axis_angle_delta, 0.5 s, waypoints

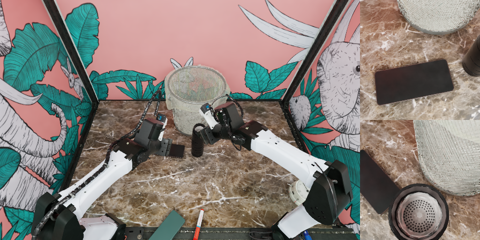R 364 -41 217, 57 42 -70, 60 -80 0, 68. L 319 141 204, 66 -23 -72, -33 -94 0, 68. Camera -141 64 890, 64 0 -77, 1 -100 0

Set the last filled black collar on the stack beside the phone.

right position: -3.3 -2.5 4.8; rotation: 0.60 -0.80 0.00 2.0; gripper: 6.8
left rotation: 0.67 -0.32 0.67 0.1; gripper: 6.8
